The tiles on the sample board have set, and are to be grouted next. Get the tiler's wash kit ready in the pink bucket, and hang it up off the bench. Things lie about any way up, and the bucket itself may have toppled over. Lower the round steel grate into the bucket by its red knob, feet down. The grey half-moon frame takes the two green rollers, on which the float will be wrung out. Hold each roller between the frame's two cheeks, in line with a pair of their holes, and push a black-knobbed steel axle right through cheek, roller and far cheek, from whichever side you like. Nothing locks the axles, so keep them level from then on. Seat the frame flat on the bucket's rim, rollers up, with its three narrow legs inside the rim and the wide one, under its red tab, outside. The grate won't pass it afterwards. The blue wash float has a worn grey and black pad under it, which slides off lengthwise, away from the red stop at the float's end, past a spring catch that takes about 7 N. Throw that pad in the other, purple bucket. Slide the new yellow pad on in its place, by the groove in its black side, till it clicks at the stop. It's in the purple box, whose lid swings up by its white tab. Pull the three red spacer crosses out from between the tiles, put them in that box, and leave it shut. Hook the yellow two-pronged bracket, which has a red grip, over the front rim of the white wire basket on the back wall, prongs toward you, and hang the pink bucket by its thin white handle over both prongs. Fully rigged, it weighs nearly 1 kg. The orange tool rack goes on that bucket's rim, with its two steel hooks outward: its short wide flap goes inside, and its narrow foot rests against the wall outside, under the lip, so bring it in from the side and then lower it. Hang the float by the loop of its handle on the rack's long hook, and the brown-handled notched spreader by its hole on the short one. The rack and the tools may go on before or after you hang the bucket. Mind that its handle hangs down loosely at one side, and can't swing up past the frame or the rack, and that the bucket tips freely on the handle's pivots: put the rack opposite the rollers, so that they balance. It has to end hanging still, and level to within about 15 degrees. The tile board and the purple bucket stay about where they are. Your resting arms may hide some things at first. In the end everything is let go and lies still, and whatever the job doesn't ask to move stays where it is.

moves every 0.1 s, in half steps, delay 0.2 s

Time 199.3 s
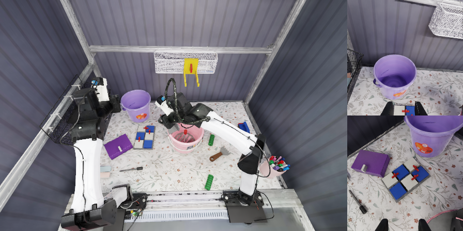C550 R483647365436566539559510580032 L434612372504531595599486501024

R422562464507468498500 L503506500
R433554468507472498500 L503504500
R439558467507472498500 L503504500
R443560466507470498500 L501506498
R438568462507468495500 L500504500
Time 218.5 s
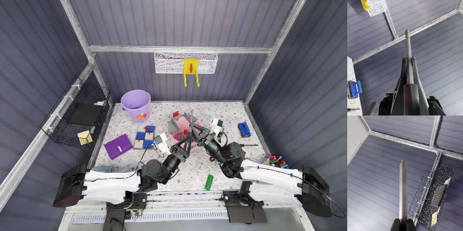C550 R519625344431462561485590540008 L518633331557476579518411459054

L511478506499506494500
L510484503499506494500
L512486501500506497500
L510484500
L507482501501504496500
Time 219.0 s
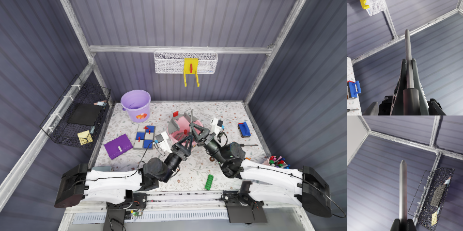C550 R519625344431462561485591540008 L519632332557476578518411459054

L506480499499504494500
L506482499499504494500
L504480501499504494500
L504480501499504494500
L504480501499504494500
L506480499501504496500
L506480499501504496500
L503484500
L503490500
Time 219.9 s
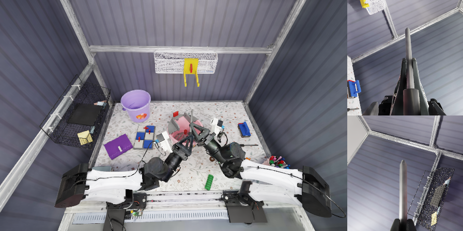C550 R519625344431462561485590540008 L519632332558476578517410459054

L503490500
L503490500
L503490500
L503490500
L503490500
L503490500
L503492500
L501494498
hold
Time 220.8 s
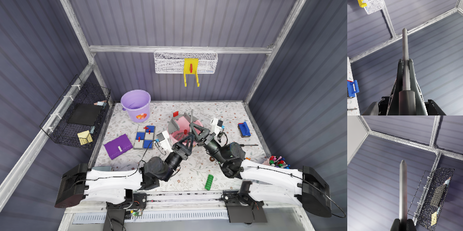C550 R519625344431462561485590540008 L520631332558475577516410459054

hold
hold
L500498500498500499460
L500498500498500499460
L500498500500500500465
L500500500500500500484
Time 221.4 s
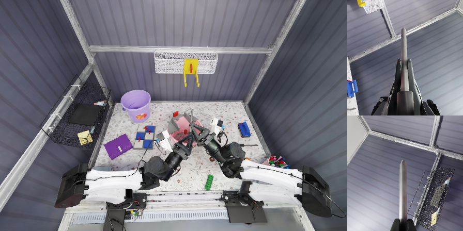C550 R519625344431462561485590540008 L520630332558475577516410459026

L500500500500500500485
L500500500500500500485
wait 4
R500500500500500500520
R500500500500500500520
R500500500500500500516
hold
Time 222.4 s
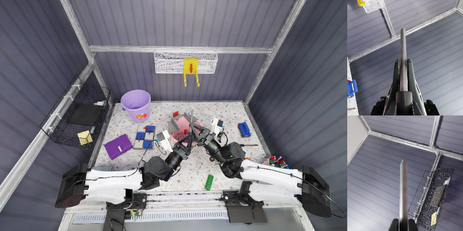C550 R520625344431462561485590540019 L520631332559475577516410459015

L497496500
L497496500
R499504502 L497496500
R499504502 L498496499
L498496499
R497504500 L498496499
R497504500 L498496499
R497504500 L498496499
L498496499
L498496499
L498496499
L498496499
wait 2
L498496499
R502506497 L492498504503500502490
R508508493 L485498506503502505490
R519514482 L473506515508506519490
R529516472 L466520521511508531490
R540518465 L461536523514514547490
R543522465 L468554521514518560490
